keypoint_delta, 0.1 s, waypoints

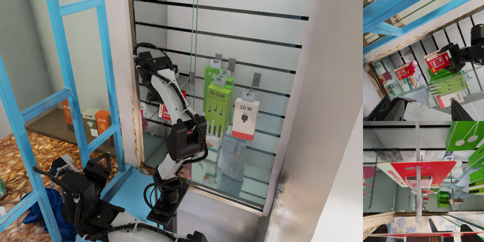R -44 508 957, 28 74 62, 90 1 -43, 79. L -228 547 649, 15 -3 99, 44 -89 -10, 53. Camera 847, 0 53 85, 100 0 0

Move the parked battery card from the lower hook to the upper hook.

R498503505509501493490500504 L501500500501496499497503500
